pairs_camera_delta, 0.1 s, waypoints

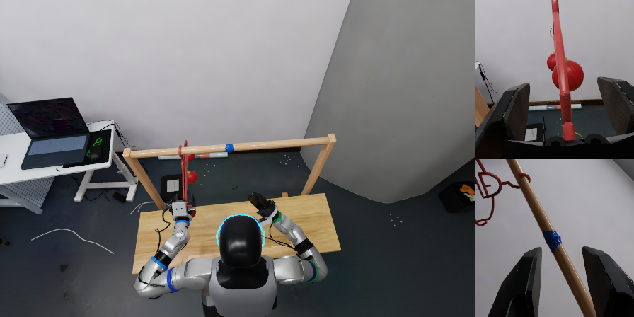R 56 142 977, -73 -68 -8, 43 -37 -82, 34. L -219 153 1046, -8 -78 63, 100 -7 3, 60. Camera 1238, -1 -55 -83

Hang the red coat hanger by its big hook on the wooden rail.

R: position x=+0 y=+0 z=+0 rotation rx=-0.6 ry=+0.3 rz=+0.1 | L: position x=-3 y=+25 z=-15 rotation rx=+0.3 ry=+0.1 rz=-0.1 grip=+1
